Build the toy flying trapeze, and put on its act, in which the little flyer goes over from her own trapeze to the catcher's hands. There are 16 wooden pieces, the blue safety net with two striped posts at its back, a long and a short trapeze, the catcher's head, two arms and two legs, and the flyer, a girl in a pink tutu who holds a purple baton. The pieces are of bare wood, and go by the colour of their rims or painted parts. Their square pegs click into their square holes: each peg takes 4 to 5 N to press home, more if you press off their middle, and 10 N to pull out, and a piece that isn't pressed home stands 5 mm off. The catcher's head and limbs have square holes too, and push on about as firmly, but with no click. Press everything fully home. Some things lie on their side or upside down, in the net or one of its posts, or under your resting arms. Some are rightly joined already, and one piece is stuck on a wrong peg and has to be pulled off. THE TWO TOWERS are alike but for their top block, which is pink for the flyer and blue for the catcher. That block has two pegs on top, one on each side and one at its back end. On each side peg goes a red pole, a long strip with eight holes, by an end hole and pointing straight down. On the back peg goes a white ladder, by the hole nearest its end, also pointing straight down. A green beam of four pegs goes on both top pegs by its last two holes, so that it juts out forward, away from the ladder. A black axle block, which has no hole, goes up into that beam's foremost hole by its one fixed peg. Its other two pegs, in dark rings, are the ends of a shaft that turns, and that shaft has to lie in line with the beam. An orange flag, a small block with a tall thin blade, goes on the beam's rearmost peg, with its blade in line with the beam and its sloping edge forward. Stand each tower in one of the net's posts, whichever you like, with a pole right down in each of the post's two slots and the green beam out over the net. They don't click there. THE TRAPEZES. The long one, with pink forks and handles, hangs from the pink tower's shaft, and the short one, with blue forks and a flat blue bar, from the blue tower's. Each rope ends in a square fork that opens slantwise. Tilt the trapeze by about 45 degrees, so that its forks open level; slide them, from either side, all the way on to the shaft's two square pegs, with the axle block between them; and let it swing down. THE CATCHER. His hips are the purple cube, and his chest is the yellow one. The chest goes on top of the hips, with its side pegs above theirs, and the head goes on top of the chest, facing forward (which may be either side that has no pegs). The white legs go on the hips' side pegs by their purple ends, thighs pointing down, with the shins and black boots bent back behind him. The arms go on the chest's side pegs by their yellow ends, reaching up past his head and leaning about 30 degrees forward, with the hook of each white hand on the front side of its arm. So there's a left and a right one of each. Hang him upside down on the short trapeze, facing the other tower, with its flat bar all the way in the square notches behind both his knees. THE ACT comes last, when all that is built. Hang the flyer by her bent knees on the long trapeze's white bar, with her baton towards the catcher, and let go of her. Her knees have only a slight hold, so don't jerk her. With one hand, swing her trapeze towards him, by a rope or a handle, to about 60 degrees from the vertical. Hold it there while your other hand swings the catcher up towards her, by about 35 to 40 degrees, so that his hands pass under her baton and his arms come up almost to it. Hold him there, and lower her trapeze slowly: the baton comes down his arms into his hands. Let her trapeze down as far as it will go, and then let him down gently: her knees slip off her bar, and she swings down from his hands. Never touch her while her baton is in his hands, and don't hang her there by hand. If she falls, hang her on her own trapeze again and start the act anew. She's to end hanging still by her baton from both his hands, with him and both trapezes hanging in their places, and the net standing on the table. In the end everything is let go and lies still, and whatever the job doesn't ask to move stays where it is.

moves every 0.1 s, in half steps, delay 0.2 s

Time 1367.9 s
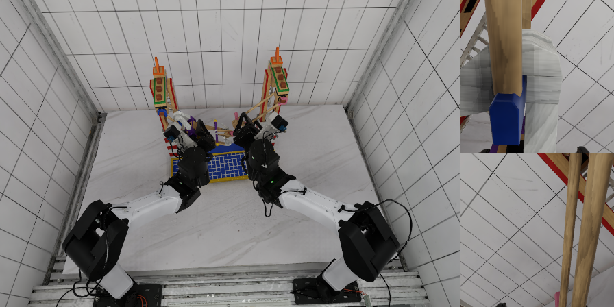C557 R514657384490497599571570509047 L472666384486499599579440511053

R508534498500496477500
R508534498500496477500
R507532496500496477500
R507532496498496478500
R510532496497496476500
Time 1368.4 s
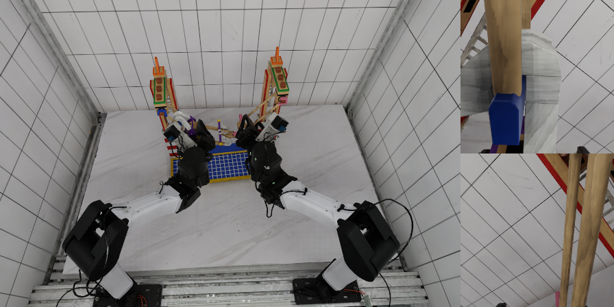C557 R516660384490497599578561510047 L472666384486499599579440511053

R510532496497496476500
R510534496497496476500
R510532494498496478500
R510530494498496478500
R510530494498496478500
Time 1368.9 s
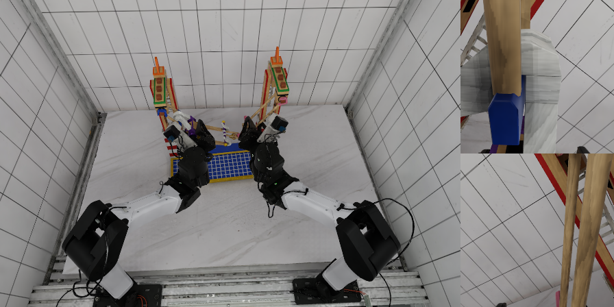C557 R519662385490497600585552510047 L472666384486499599579440511053

R510530494498496478500
R513528494500496477500
R515528493500496477500
R515528493497496476500
R513526494498496478500
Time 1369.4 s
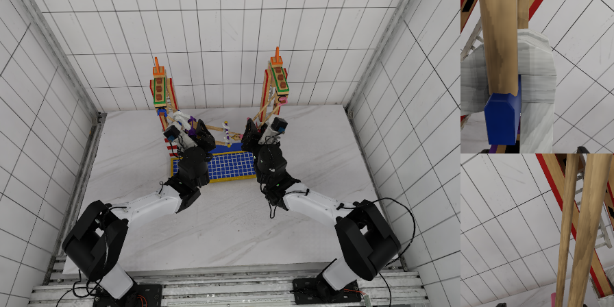C557 R521665385490497599591541510047 L472666384487499599579440510053

R512522493497496480500
R511520491498496482500
R511520491498496485500
R508518490497496488500
R508516490498498489500
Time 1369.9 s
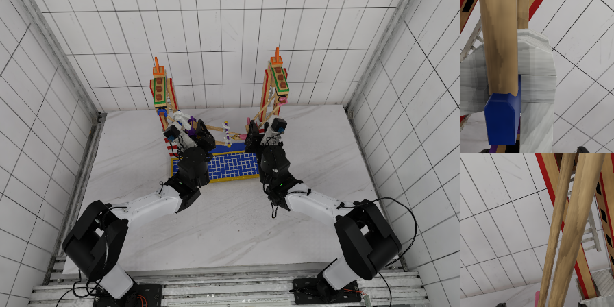C557 R523667386489497599594533511047 L472666384487499599579440510053

R507516481498498492500
R508516474496498493500
R509516464497498495500
R509514462
R507518451495496496500
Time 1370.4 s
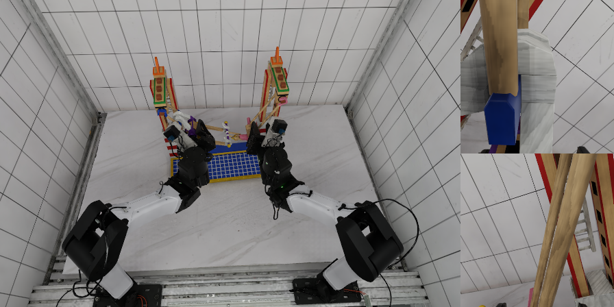C557 R525666384489497599595531511047 L472666384487499599579440510053

R504520446495498496500
R505518455495498496500
R506522459495500496500
R507526465494500494500
R507530465493500493500
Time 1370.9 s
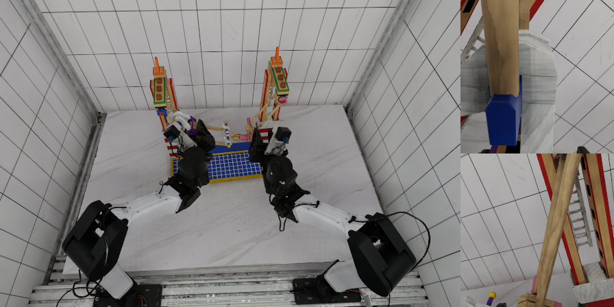C557 R525665377488495599594531513047 L472666383486499599579440511053

R506524468494500494500
R506524471494500494500
R504526476494500494500
R504528476491500494500
R504528476491500494500
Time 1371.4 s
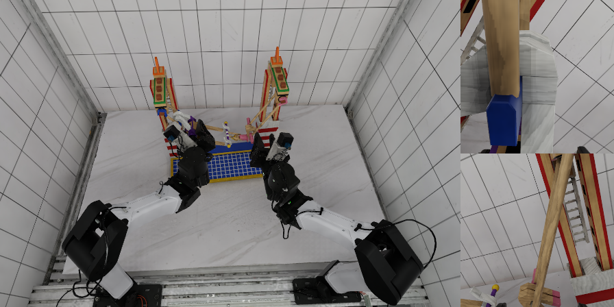C557 R526665372488495599594531513047 L472666383486499599579440511053

R505528474491500494500
R504532479491500494500
R503536486490500492500
R503538489490498492500
R501536490490498492500
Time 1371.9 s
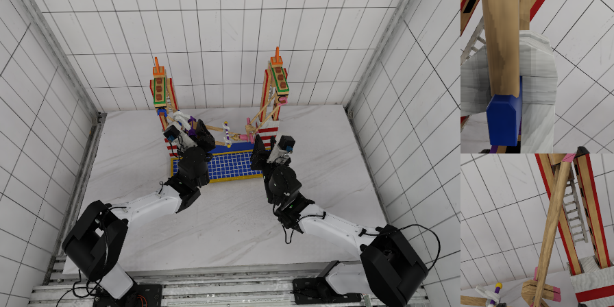C557 R526664370489494599594532512047 L472666383486499599579440511053

R501536490490498492500
R501532490491498494500
R501532490491498494500
R501532490491498494500
R501534490491498494500
R502532492491498494500
R500528493493498493500
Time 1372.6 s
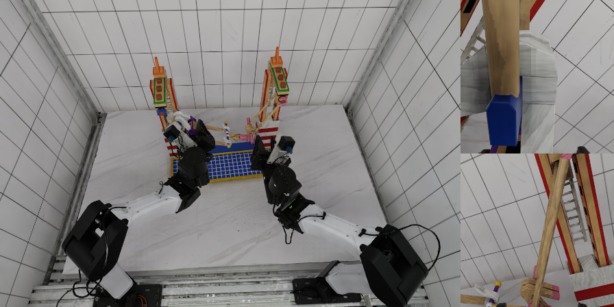C557 R526666370489496599594531512047 L472666383486499599579440511053

R500522493494498494500
R499520494494498494500
R500520493494498494500
R500520493495498496500
R499518494495498496500
R499520494495498496500
R499518494495498496500
R499518494495498496500
R499518494495498496500
R499518494495498496500
R499518494495498496500
R499516494495498496500
R500512496
R499506498
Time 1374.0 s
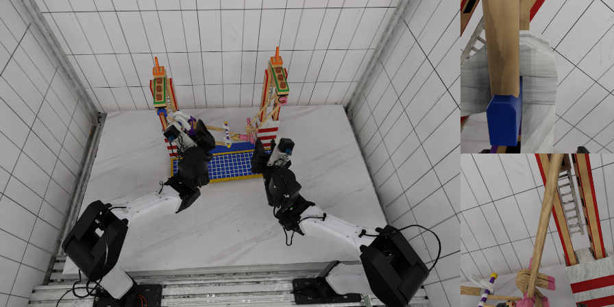C557 R527668369488498599595530512047 L472666383486499599579440511053

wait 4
L500502500499500503500
L497504499499500505500
L495506499498500508500
L492508498497500511500
L492510498497500514500
L487516498497500518500
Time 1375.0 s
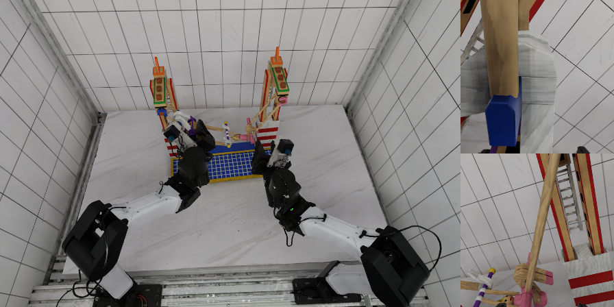C557 R527669369488499599595529511047 L471666383486499599580441511053

L485520498496500521500
L483522499495500522500
L483522499495502522500
L486520499496502524500
L487520498496504524500
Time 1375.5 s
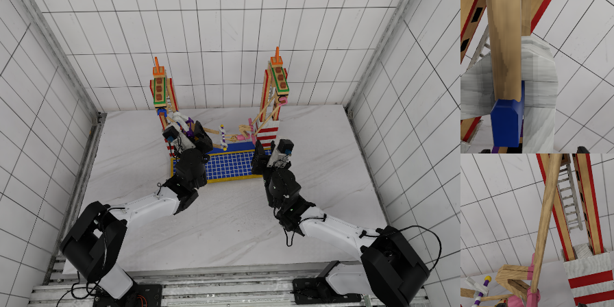C557 R527669369488499599595529511047 L469667383485499599584448512053

L490518499496504524500
L493518497495506522500
L492518498495506522500
L492518498496506524500
L488520500496504524500
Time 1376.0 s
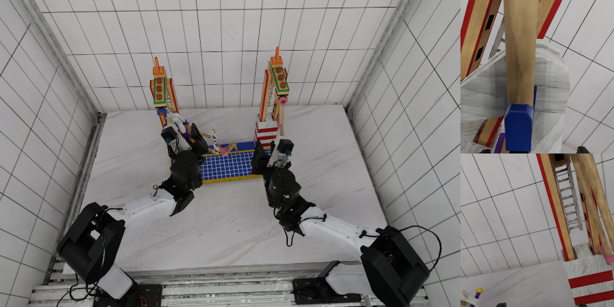C557 R527669369488499599595529511047 L465669382485499599590458513053

L486520499494504525500
L487520498494504525500
L490518499494504525500
L490518499496504524500
L490518499495504522500
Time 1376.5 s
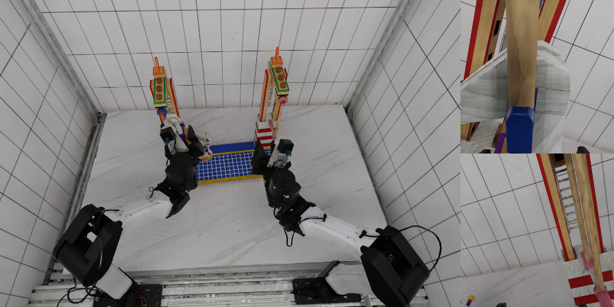C557 R527669369488499599595529511047 L462670382484499599594468515053

L485520498495504522500
L483520499493502523500
L485520498494502525500
L487520498494504525500
L487520498494504525500
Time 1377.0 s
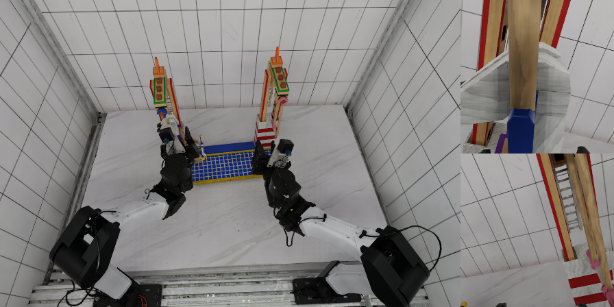C557 R527669369488499599595529511047 L458671382484498599597479515053

L485520498494504525500
L483520499493502523500
L483522499491502524500
L483522499491502524500
L485524498492502526500
